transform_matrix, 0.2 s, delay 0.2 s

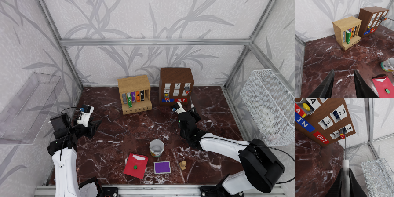R 382 -197 189, 90 -40 -19, -1 -46 89, 16. L 288 316 231, 78 -37 -50, -42 -91 1, 44. Camera -119 59 889, 64 0 -77, -1 -100 0
right matrix: 0.441 -0.011 0.898 0.382 0.796 -0.457 -0.397 -0.197 0.415 0.889 -0.193 0.189; gripper: 0.016
left matrix: 0.456 -0.425 0.782 0.288 -0.206 -0.905 -0.372 0.316 0.866 0.009 -0.500 0.231; gripper: 0.044

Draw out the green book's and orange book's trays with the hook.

right matrix: 0.447 -0.005 0.895 0.380 0.797 -0.452 -0.401 -0.197 0.407 0.892 -0.198 0.187; gripper: 0.000
left matrix: 0.455 -0.424 0.783 0.288 -0.206 -0.905 -0.371 0.316 0.867 0.008 -0.499 0.231; gripper: 0.045
